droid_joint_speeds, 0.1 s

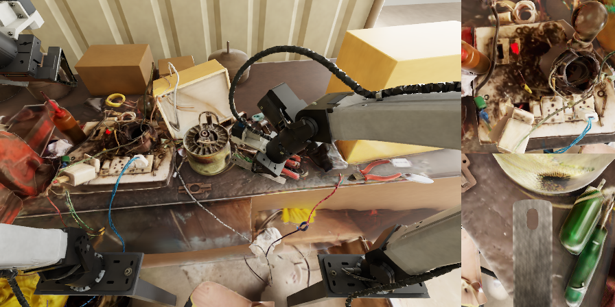R joints 40 87 53 -34 -11 -20, 237 -68 85, 17 39 -90, 88 -46 -4, 21. L joints 12 77 98 -83 5 11, 278 353 313, 47 1 -88, 0 -100 -1, 93. Camera -85 -5 552, 62 1 -79, 1 -100 -1

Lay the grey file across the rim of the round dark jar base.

[-0.10, -0.06, 0.12, 0.00, 0.44, 1.05, 1.00, 0.00, 0.00, 0.00, 0.00, 0.00, 0.00, 0.00]
